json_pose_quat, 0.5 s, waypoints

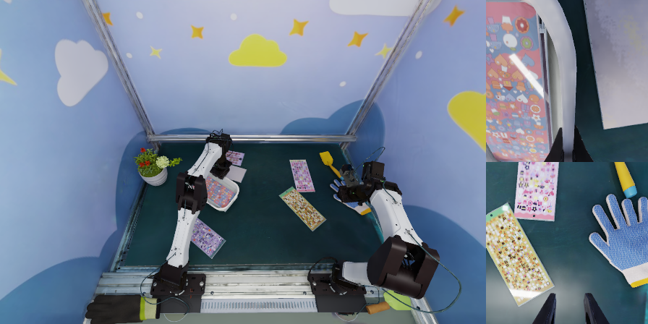R 305 -367 155, 44 4 -90, 9 -100 0, 28. L 455 160 69, -1 0 -100, 81 -58 -1, 6. Camera -123 65 893, 64 -1 -77, 0 -100 1
{"right": {"position": [0.305, -0.367, 0.155], "rotation": [0.009, -0.973, -0.044, -0.228], "gripper": 0.028}, "left": {"position": [0.455, 0.160, 0.069], "rotation": [0.001, -0.889, -0.457, 0.007], "gripper": 0.006}}

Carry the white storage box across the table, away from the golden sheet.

{"right": {"position": [0.306, -0.367, 0.154], "rotation": [0.010, -0.972, -0.044, -0.229]}, "left": {"position": [0.317, 0.285, 0.080], "rotation": [0.050, -0.981, -0.189, 0.019], "gripper": 0.000}}
